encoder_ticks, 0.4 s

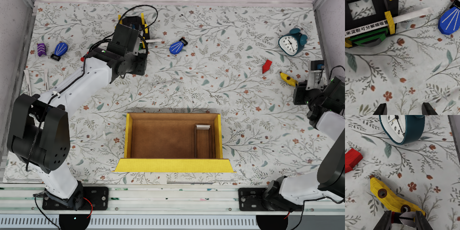R joints -27 95 38 16 -18 -22, 381 -440 52, 78 -5 -62, 2 -99 10, 29. L joints -23 110 78 -28 -1 -10, 437 124 90, 50 -18 -85, -23 -97 7, 36. Camera -6 11 867, 31 -1 -95, 1 -100 1
1740,3129,2477,2225,1842,1794,29,1787,3294,2936,1734,2033,1931,36

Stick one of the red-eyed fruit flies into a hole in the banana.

1731,3124,2474,2277,1822,1774,28,1787,3294,2936,1734,2033,1931,36
